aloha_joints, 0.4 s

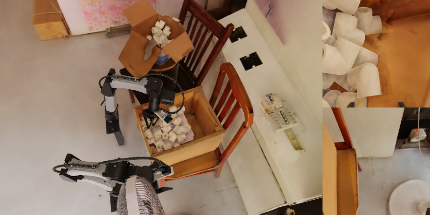R joints -19 50 64 -48 -14 -9, 269 -280 308, 85 -3 -53, -4 -100 0, 93. L joints -23 98 100 -93 38 25, 234 20 239, -25 -56 -79, -66 -50 56, 40. Camera 194 -527 1348, 9 50 -86, 99 -17 0
[-0.397, 1.716, 1.749, -1.622, 0.655, 0.436, 0.43, -0.339, 0.876, 1.122, -0.832, -0.249, -0.165, 1.00]

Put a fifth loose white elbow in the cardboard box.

[-0.421, 1.728, 1.716, -1.613, 0.621, 0.374, 0.43, -0.339, 0.876, 1.122, -0.832, -0.249, -0.165, 1.00]
